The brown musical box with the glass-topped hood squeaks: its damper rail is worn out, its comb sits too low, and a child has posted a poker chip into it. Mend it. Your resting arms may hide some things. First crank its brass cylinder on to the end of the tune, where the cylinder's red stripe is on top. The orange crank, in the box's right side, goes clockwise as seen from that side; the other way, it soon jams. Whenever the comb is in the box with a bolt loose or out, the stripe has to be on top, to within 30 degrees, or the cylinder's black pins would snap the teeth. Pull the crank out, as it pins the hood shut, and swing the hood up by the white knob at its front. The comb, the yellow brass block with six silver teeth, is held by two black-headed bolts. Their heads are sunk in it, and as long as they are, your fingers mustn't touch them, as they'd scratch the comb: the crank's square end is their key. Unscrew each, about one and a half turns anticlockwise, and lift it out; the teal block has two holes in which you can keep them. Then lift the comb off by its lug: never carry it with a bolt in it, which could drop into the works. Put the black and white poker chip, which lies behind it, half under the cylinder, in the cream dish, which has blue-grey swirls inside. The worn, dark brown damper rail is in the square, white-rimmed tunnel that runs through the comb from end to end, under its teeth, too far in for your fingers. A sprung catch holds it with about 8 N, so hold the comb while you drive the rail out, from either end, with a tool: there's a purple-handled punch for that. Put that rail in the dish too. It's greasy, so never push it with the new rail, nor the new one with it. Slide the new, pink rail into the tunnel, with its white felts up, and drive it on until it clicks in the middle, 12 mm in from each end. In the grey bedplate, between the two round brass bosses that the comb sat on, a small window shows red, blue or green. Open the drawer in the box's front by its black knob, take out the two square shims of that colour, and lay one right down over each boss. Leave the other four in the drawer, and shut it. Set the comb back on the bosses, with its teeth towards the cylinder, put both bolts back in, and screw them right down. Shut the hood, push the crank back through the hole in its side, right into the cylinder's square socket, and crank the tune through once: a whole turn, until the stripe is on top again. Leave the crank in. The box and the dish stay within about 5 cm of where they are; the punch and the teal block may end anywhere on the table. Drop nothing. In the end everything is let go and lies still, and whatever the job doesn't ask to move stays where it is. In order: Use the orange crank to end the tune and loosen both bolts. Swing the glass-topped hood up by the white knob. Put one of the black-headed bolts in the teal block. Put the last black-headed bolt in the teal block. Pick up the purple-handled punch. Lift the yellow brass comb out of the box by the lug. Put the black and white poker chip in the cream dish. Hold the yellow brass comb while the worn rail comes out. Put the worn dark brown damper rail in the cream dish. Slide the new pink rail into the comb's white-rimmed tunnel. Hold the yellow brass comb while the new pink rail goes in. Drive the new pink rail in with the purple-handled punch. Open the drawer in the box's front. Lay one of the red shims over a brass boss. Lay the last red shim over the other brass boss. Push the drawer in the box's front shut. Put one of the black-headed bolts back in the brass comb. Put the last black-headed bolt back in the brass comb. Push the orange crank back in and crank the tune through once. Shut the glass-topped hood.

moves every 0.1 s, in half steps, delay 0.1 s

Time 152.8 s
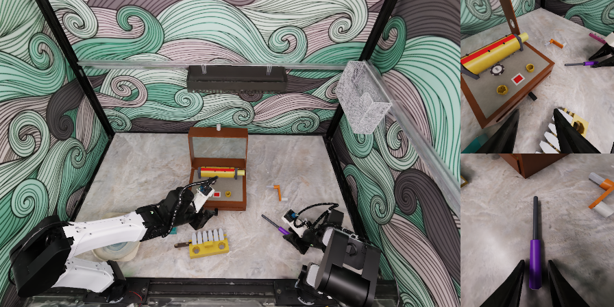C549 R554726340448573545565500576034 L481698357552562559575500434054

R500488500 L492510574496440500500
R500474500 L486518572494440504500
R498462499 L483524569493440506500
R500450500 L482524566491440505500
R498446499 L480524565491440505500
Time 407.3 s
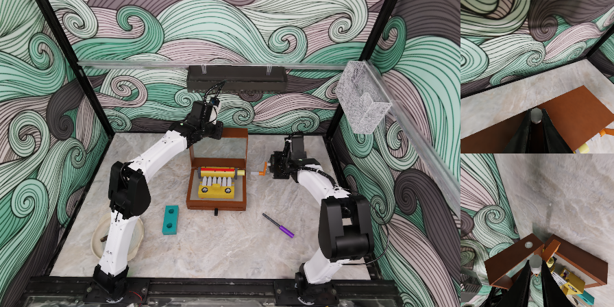C549 R540690399470573562498564423015 L489670431535556575592494462018

L500490474502502505500
L498484452504500512500
L496476429504502517500
L496476403501500524500
L494478386500500528500
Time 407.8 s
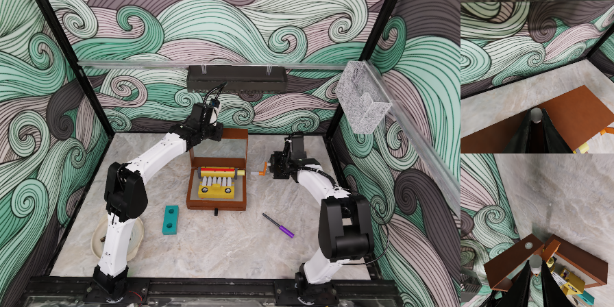C549 R540690399470573562498564423015 L488668426532554578593499463018

L494484396500500526500
L493494394500500526500
L494502392500500526500
L495504399499500525500
L496514397498498527500
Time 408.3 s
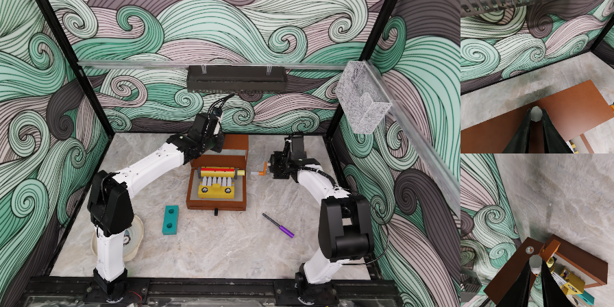C549 R540690399470573562498564423015 L488665410522554581594511467018

L495524395498496527500
L495526399499498525500
L495536399499496525500
L497544400497494525500
L496546408497496525500
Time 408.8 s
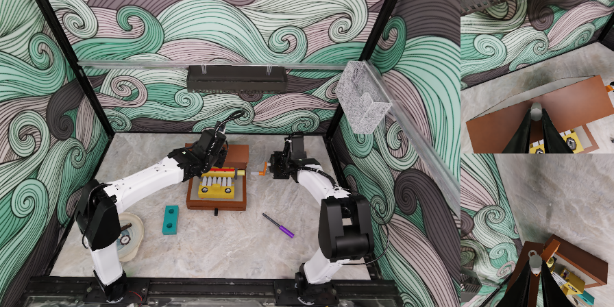C549 R540690399470573562498564423015 L487667395511553584594522474018

L496556408495494524500
L497566406495492524500
L496566412494494521500
L496578412494492521500
L497588415492492520500
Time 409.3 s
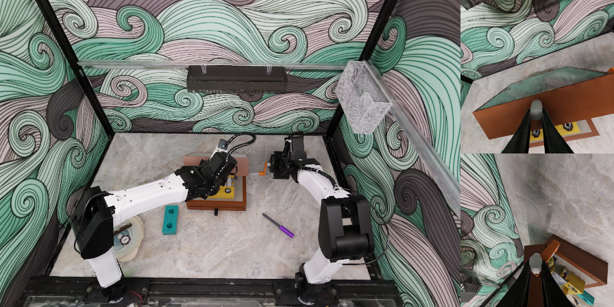C549 R540690399470573562498564423015 L486674381498550587594530485018

L496586423492494520500
L497598428490492520500
L499606433491488518500
L499604439491490516500
L497606447490490513500
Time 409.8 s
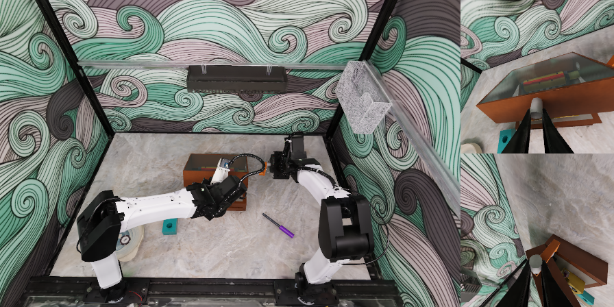C549 R540690399470573562498564423015 L486683371487547587593536495018

L500600457490492509500
L501592466491492507500
L503576477490496504500
L503566486491496501500
L506554491493496495500
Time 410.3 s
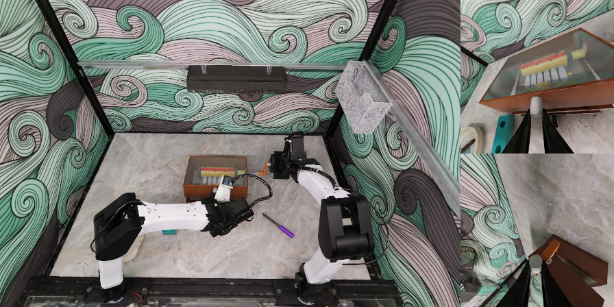C549 R540690399470573562498564423015 L485695364480547586591542498018

L507548494494494493500
L506544496496494494500
L506536500496496494500
L507528503499496493500
L507524505501496492500
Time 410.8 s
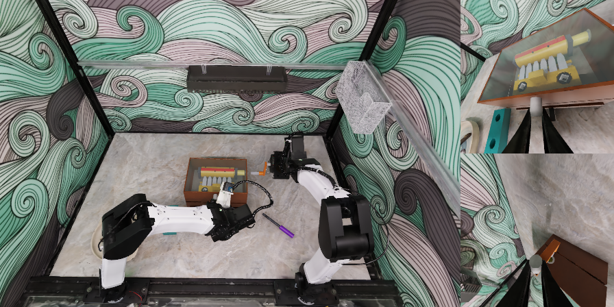C549 R540690399470573562498564423015 L485701362478550584590543498018

L507524505503494493500
L508522507503494493500
L508522507503494493500
L508522507501496492500
L509522506499496491500
